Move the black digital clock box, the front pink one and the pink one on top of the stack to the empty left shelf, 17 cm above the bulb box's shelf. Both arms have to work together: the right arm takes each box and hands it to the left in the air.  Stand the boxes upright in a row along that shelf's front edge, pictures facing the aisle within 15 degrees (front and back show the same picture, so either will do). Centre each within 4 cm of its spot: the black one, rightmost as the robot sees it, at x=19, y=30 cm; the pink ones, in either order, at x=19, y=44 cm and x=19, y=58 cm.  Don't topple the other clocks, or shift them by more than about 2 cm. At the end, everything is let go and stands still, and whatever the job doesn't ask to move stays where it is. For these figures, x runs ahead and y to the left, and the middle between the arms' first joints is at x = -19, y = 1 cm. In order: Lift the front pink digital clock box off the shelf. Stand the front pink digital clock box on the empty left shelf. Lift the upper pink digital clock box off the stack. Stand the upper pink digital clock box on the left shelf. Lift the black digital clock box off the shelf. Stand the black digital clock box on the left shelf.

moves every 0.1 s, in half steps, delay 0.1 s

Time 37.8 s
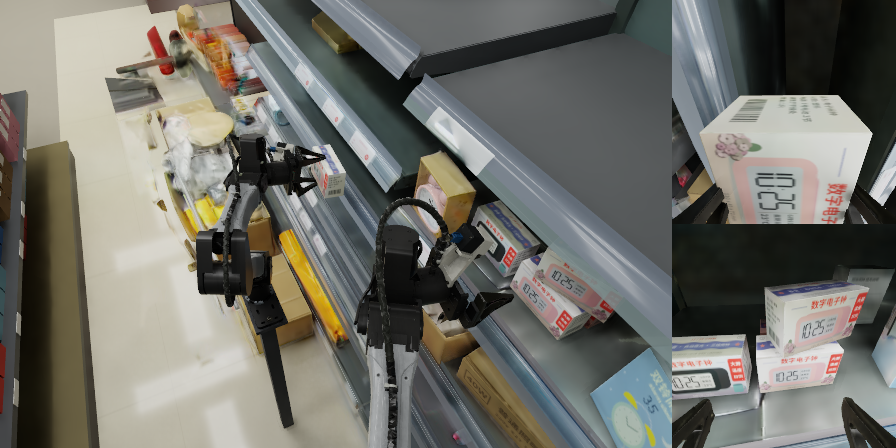C547 R564646356596512525526497403092 L489687470592517535516401505076

R536496505502522496500 L476498555503500499490
R533494506504520497500 L479492545
R532500507502520496500 L479496554503498499490
R532502507502518496500 L481498560502498501490
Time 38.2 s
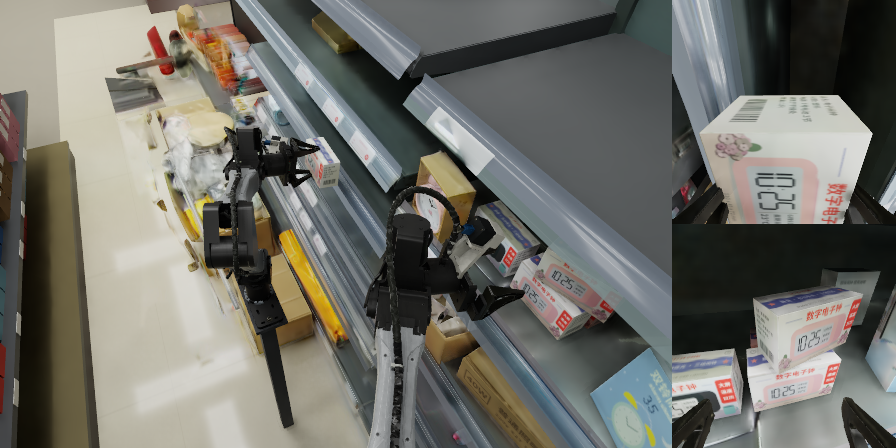C547 R569645357598511516517497401092 L485689481590519539517402508076

R529500506502516496500 L483498550
R529502506501516498500 L486502562500494504490
R528502507501516498500 L490508569497490505490
R524502506501514498500 L493506562497490505490
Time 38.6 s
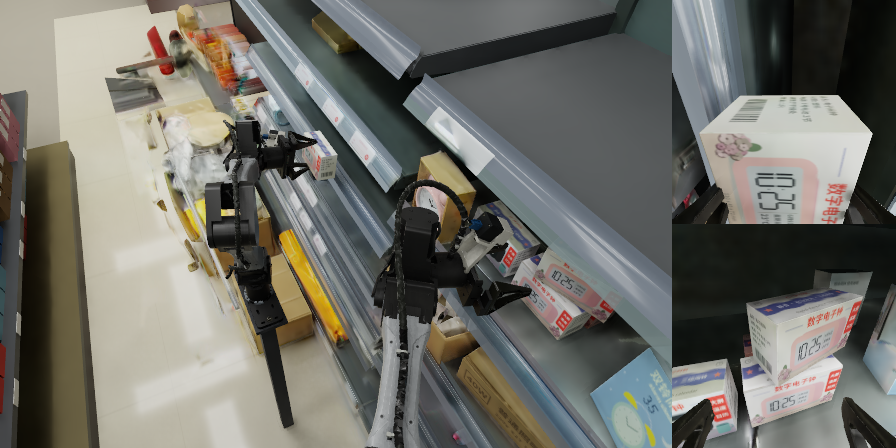C547 R573645359599509510510498401092 L483690490589521541518402509076

R522510505496512498500 L507512566494490508490
R521512506496510498500 L527516566490492511490
R520508506496510498500 L532514561490494511490
R515506506498508499500 L541516559489494512490
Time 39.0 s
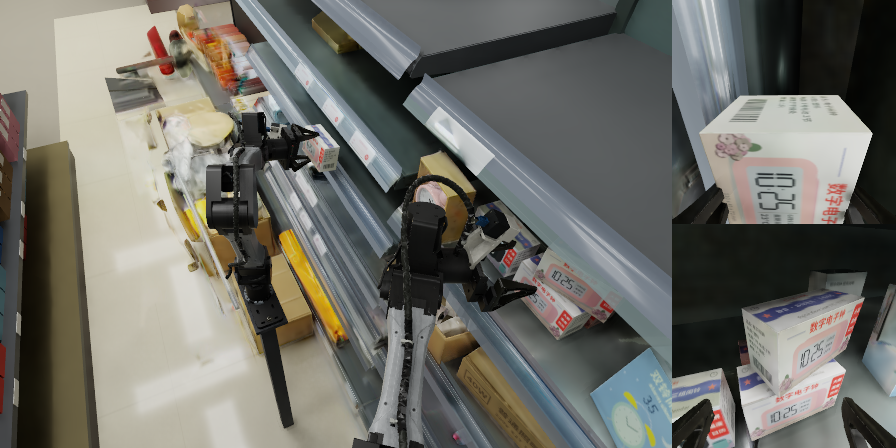C547 R576646360599509505505498400092 L485692500585526545523403512076

R510504503 L550516555488494514490
R506504501 L546514542489496512490
R506504501 L548516538487496512490
R506506501 L547522535485496512490
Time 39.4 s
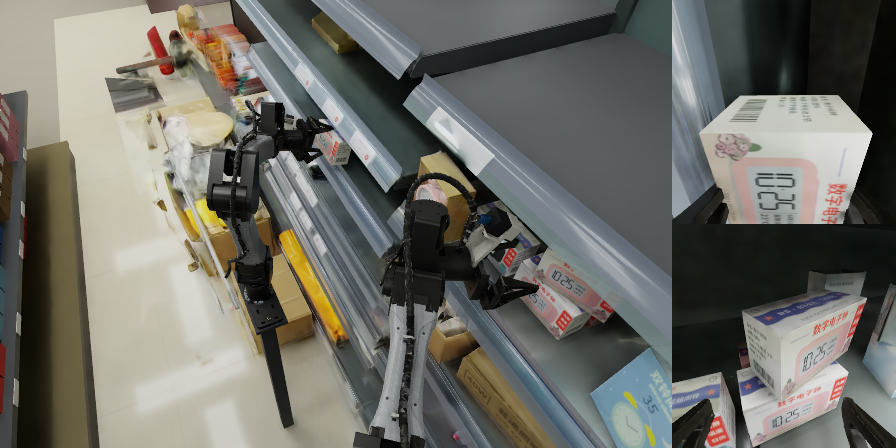C547 R577646360600509504504499400092 L493693508583533545530405513076

R506506501 L553520536482496513490
R506508501 L552520531483496511490
R504506502 L528520519485496508490
R500502500 L522516514487498507490
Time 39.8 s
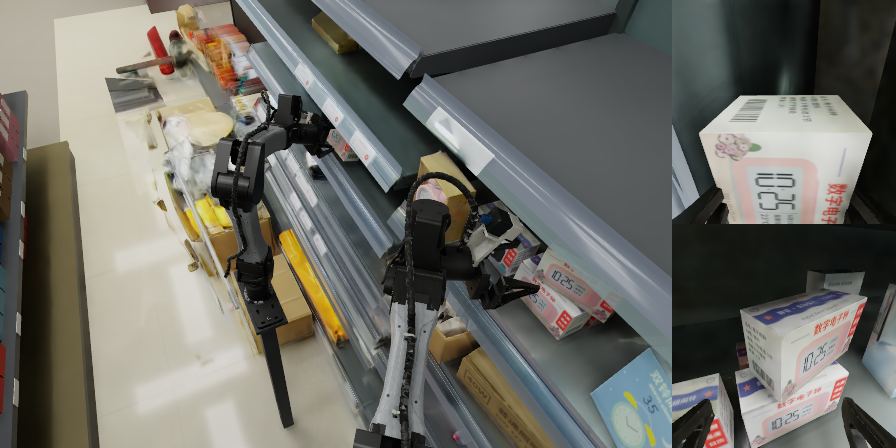C547 R578646360600508502503498400092 L502693514581539545536408515076

L523512512488500505490
L528508512491502504490
L521508506492502503490
L513518502490500502490
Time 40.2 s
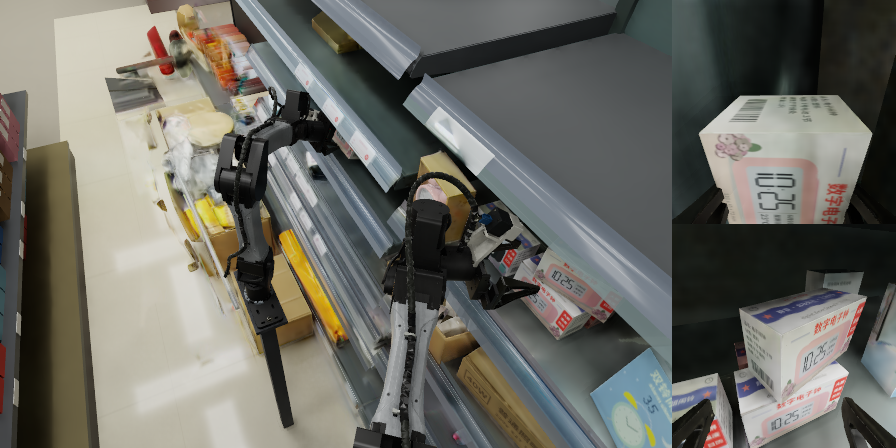C547 R578646360600508502502498400092 L506693516580541544538409516076

L506526501490500502490
L508528502491500500490
L506532501491502500490
L504534500491502500490
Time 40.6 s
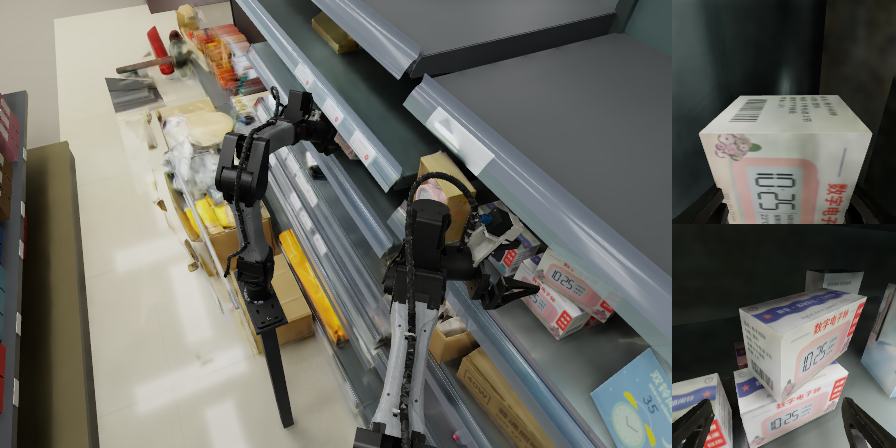C547 R578646360600508502502497400092 L507694517579542544539409517076

L504538497491502500490
L504536497491502500490
L502534496491502500490
L502528496491502500490
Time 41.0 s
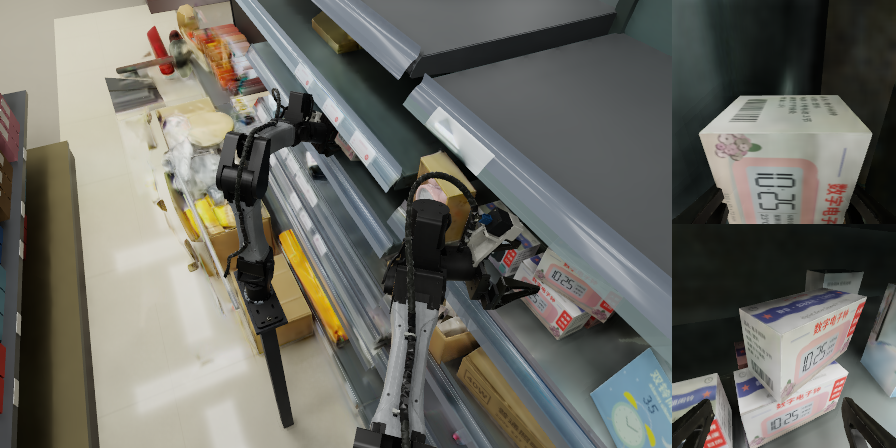C547 R578646360600508502502497400092 L507696517579542544539409517076

L503528495491502500490
L503528495491502500490
L503528495491502500490
L503526495491502500490
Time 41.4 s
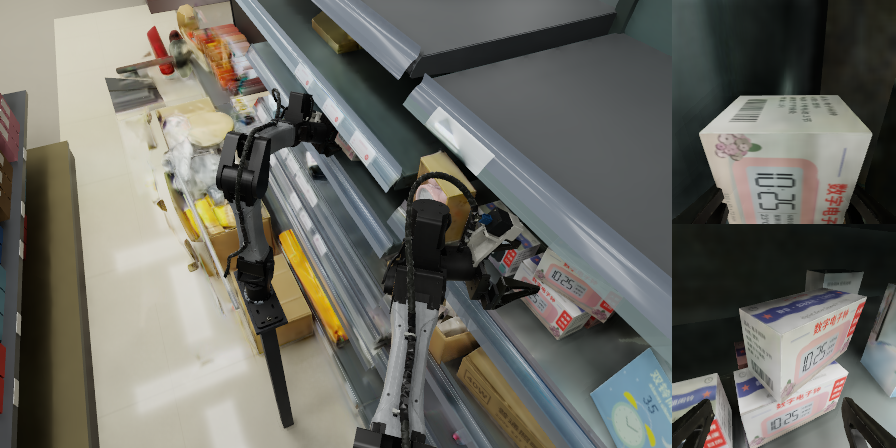C547 R578646360600508502502497400092 L507696517579542545538409517076

L501526494491502500490
L499526493492502503490
L499524493492500503490
L499524493491500504490
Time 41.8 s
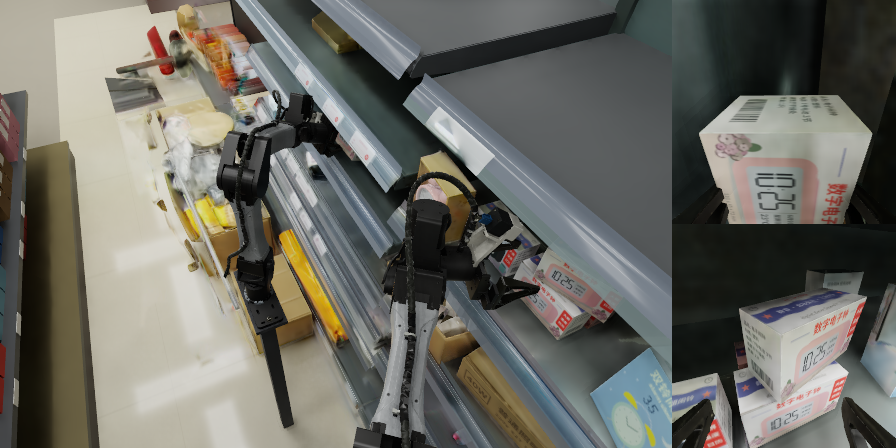C547 R578646360600508502502497400092 L507696517580540544537409517075

L496522494493500505490
R507494495501508498500 L496516494493500505519
R514488489503518495500 L496510494493500505519
R527490496500522496500 L498508495494500504515
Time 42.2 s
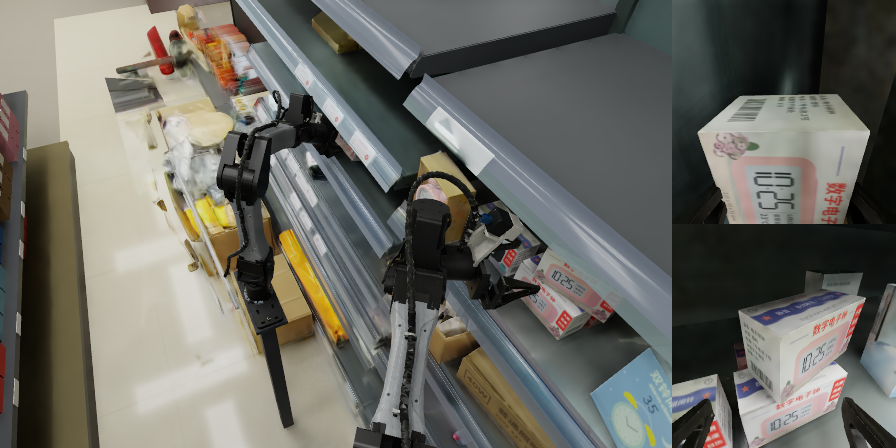C547 R578645360600508501501498400092 L507697517580541543537409517085

R539500502495524497500 L497500496
R546500506496522498500 L496494495
R546498503496518500500 L496486495
R535498498496512500500 L486484493
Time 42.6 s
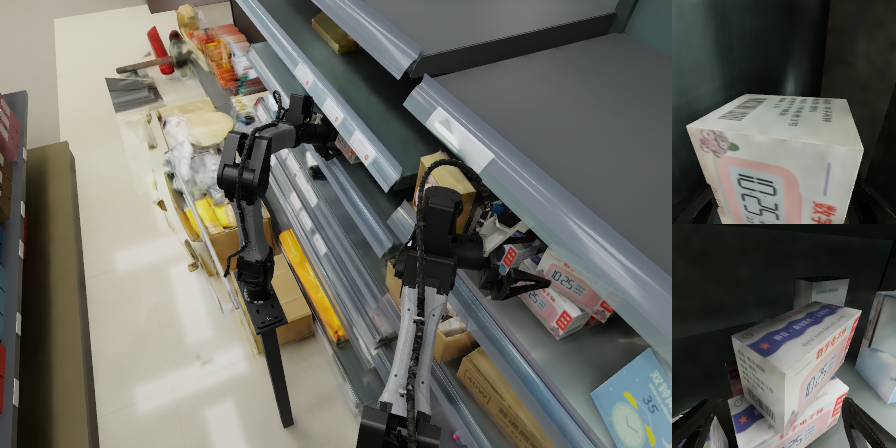C547 R584643361599506490490499400092 L507697517580542543538409518092

R526500493496506500500 L477484488
R526508493 L463484481
R531508496 L453484474
R538512497 L438482468
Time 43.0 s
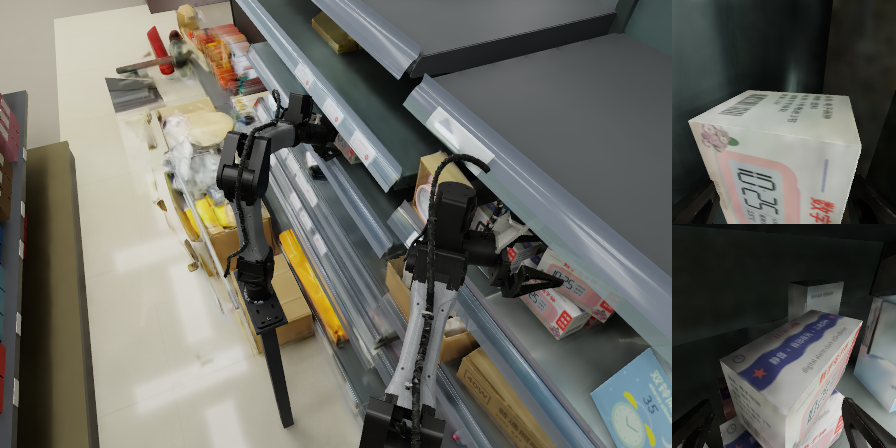C547 R588642360599505486486500401092 L506697516580543541539410518092

R538512499 L430478466
R538514504495496502500 L429470464
R538514506495496502500 L433462464
R529516510495496502500 L454462472
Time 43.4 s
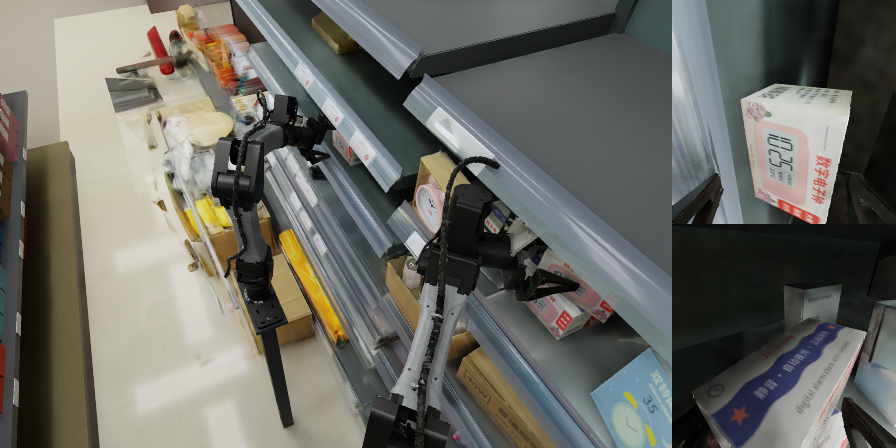C547 R593641358599505484484501401092 L496697512579545541539411522092

R519520512495496502500 L464448473508502497500
R510520516494494504500 L472440476511504497500
R510522516492494503500 L474434480513502497500
R508522515492496503460 L481436488515502497500
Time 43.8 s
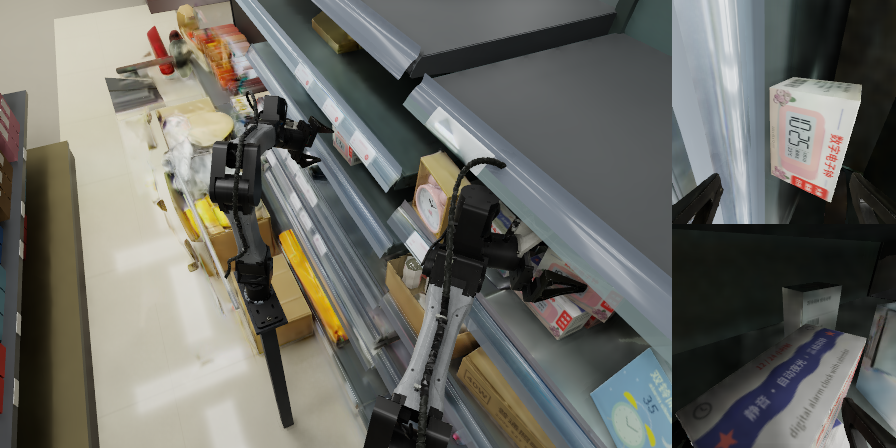C547 R595641357599505484484502401092 L490698508579547539540412526092

R509522513492496503460 L491436495516502495500
R507520513494496504461 L494434499518502496500
R505518512494496504475 L494434504518500496500
R504518509492498503476 L494434504520500497500
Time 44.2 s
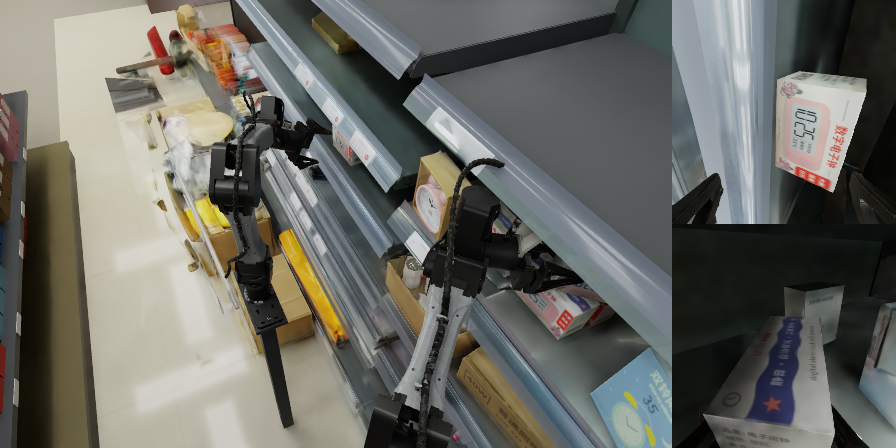C547 R595641358599505485485502401061 L489698506579548538540413527092

R504518509492498503476 L495436506521498495500
R504518509494498504490 L495444504518500496500
R503516508494498504490 L498460504513500497500
R501510503496498503490 L500480504505500498500
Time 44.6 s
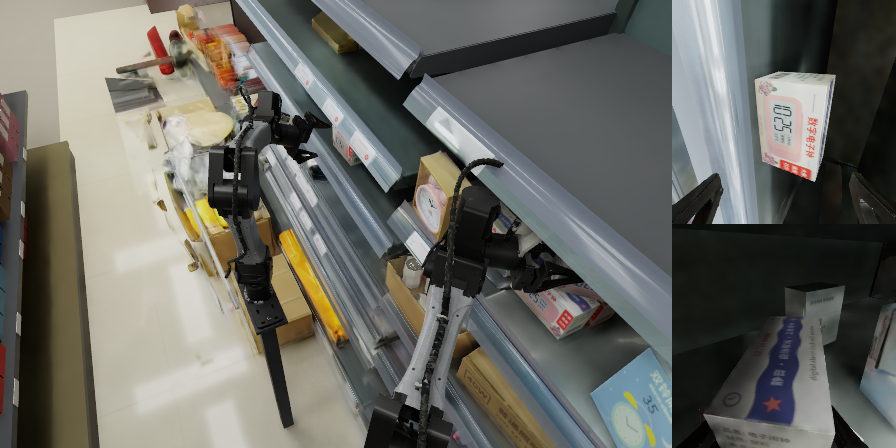C547 R596641358599504485485502401060 L488691506580544541539410521092

R500502500499498502490
R497498496 L499504502
R496492494502498501490 L499504502
R496488491503498499490 L499504502
R495486488 L499504502
R495486488505498498490 L499504502
R494484486 L500506500
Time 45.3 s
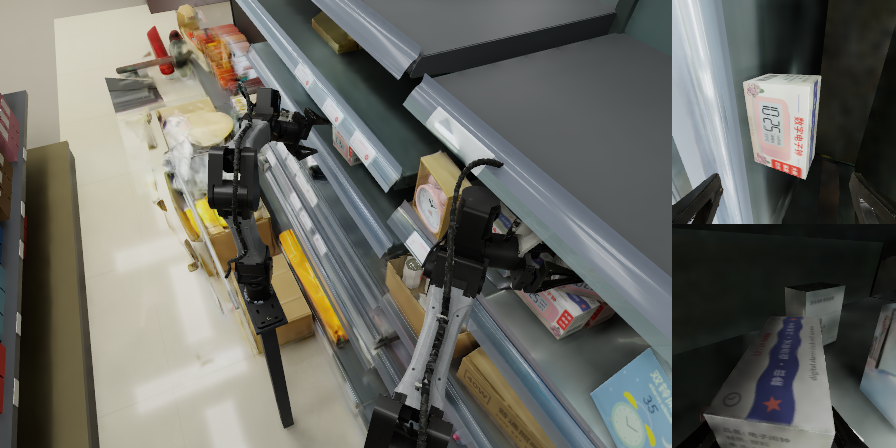C547 R596641358599504485485502401060 L488689507580543542539410519092

R494486486 L500506500
R494488486 L500504500
R494488486 L500506500
R494488486 L500506500
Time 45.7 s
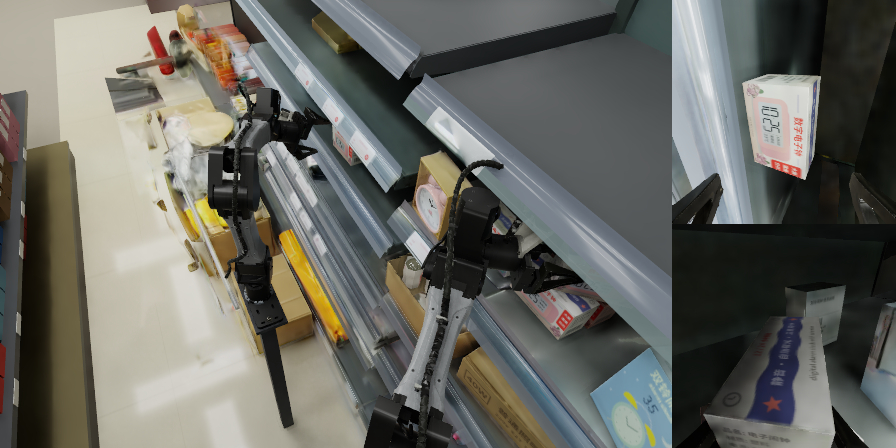C547 R596641358599504486486503401060 L488689507580543542539410519092

R494488486 L500506500
R496488487 L500506500
R496488487 L500506500
R494488486 L500506500
R496488487 L500506500
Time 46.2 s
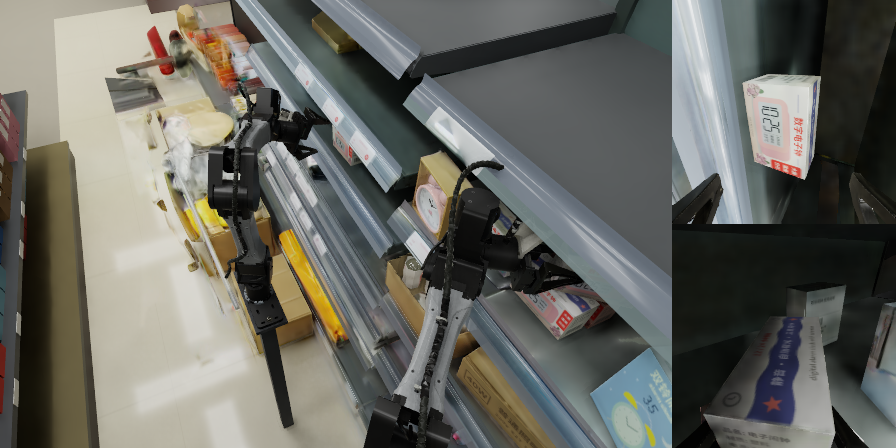C547 R595641358599504486486503401060 L488689507580543542538410519092

R496488487 L500506500
R497488489 L500504500
R497488489 L500504500
R497490489 L500504500
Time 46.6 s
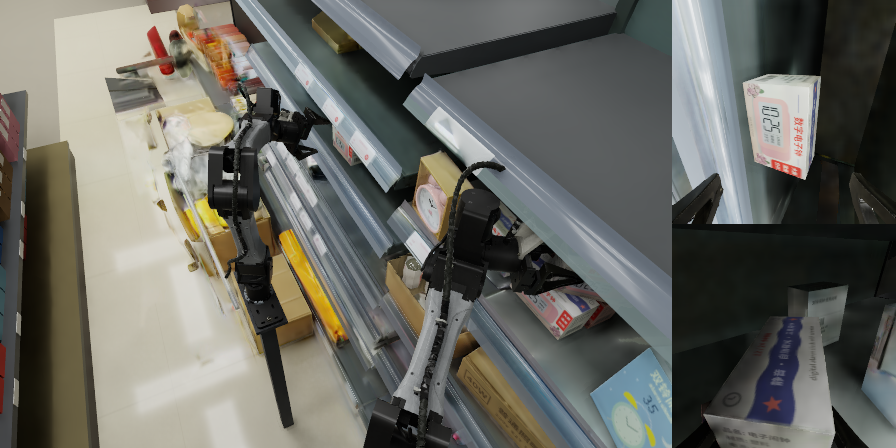C547 R595641358599505488488502401060 L488689507580543542538410519092

R497490489
R496490491
R497490492
R497490492
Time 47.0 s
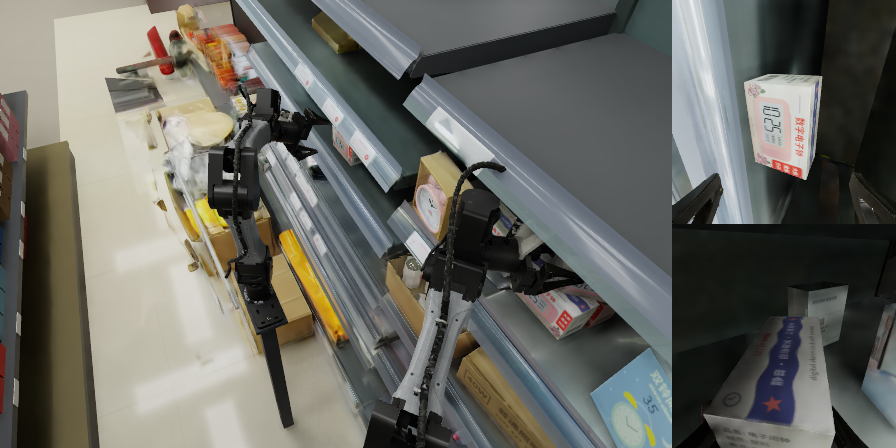C547 R595641357599505488488502401060 L488689507580543542538410520092

R497490492
R497490492
R497490492
R498490495
R498490495
R497492496
R499492497
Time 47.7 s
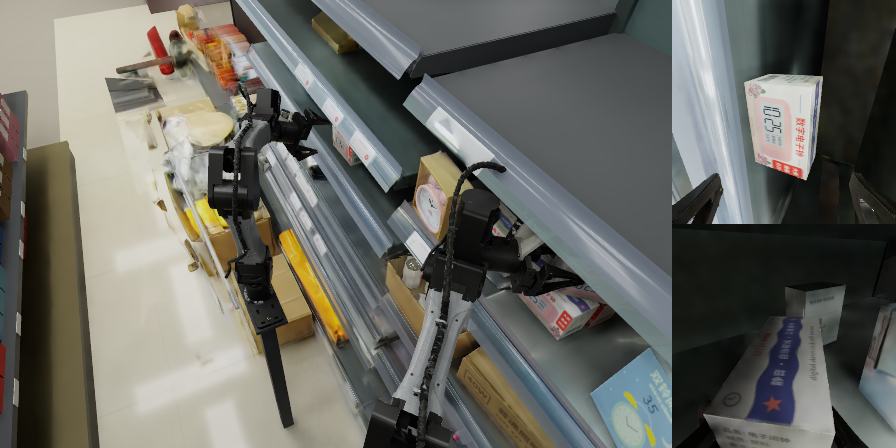C547 R595641357599505487486502401060 L488689507580543542538410520092

R498492499
R499492502
R499492502
R498492504
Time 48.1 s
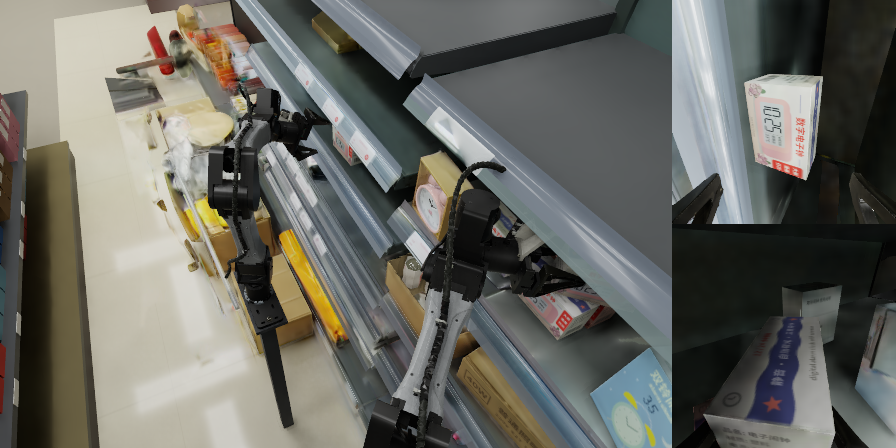C547 R595641356599505485485502401060 L488689507580543542538410520092

R499486506504496497490 L503502481501502498500
R499478511504494493490 L503504463502504496500
R498478513503494490490 L504502444503504495500
R497482514500492491490 L508484432506506492500
R496490516497492492490 L511470427509506491500
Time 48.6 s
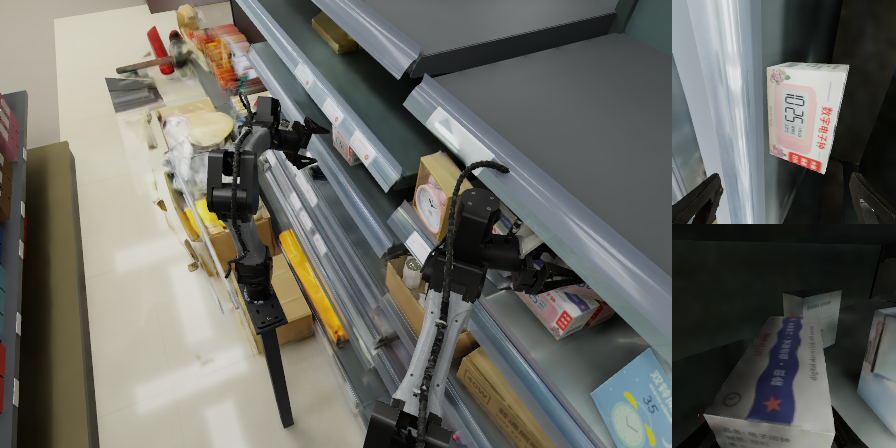C547 R595639356599502486486504401060 L488695502580545540538411524092

R497494519496490491490 L513472426509508491500
R497494519496490491490 L515478422506508492500
R496494521496490491490 L516482421505508491500
R494488524497488489490 L521480419504508493500
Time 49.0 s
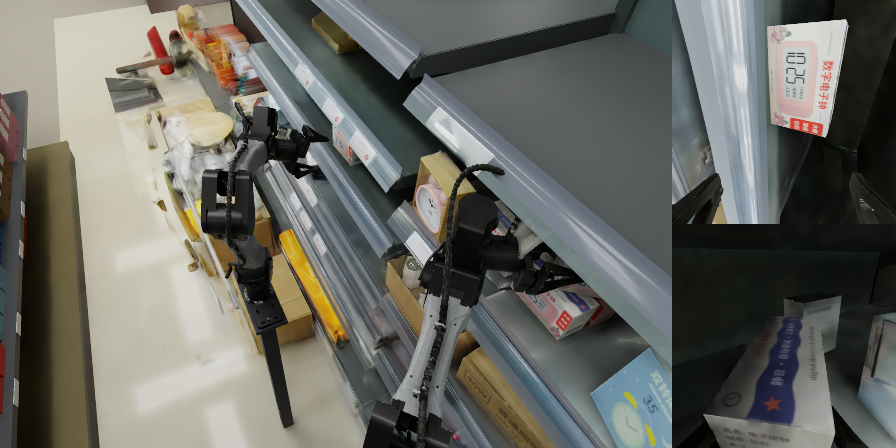C547 R595638356599498486486504401060 L488693491582542540536409521092

R492490525495486488490 L522480417502508492500
R491490527495484488490 L526480419502508492500
R490488529496484487490 L524486418499506493500
R488484528495484484490 L526486419498506495500
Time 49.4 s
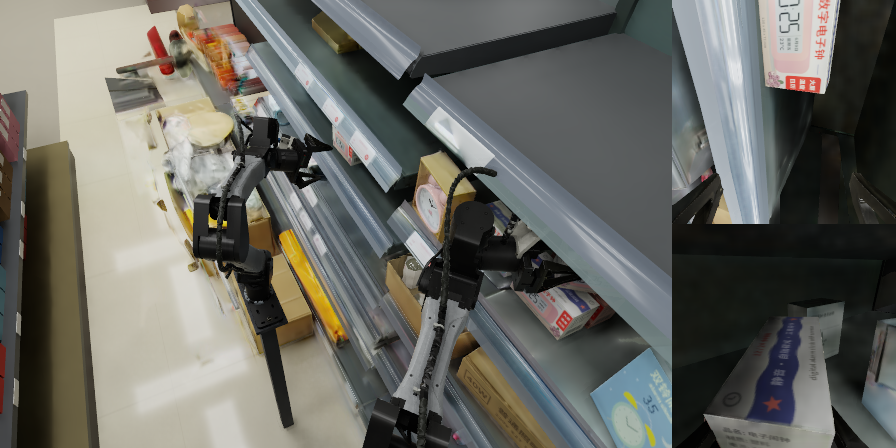C547 R595638357599494488488503401060 L491691479584538538534407518092

R488484528496482482490 L525488421498504495500
R487484529495482479490 L524488422498504495500
R485480528496480478490 L523490424
R482476531495480475490 L523488424499502497500
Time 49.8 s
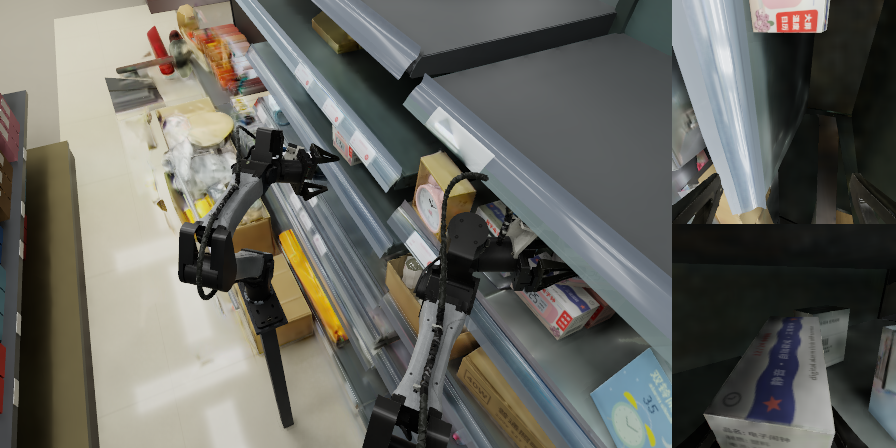C547 R594637359599488492492503400060 L496689465588535533531406515092

R481476533494478472490 L523488424500502496500
R478474534493476470490 L520488425500502496500
R477476536491476469490 L520484425501500494500
R475478536489474465490 L519480427502502492500
